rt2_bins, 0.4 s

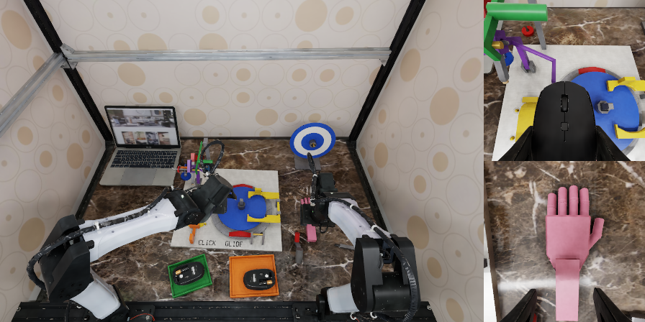R 289 -304 61, 29 -2 -96, -8 -100 0, 59. L 322 36 159, 69 -9 -72, -8 -100 4, 61. Camera -135 -54 879, 65 0 -76, -1 -100 0

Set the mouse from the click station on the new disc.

0 128 128 128 128 128 128 92 134 88 121 128 134 128 201
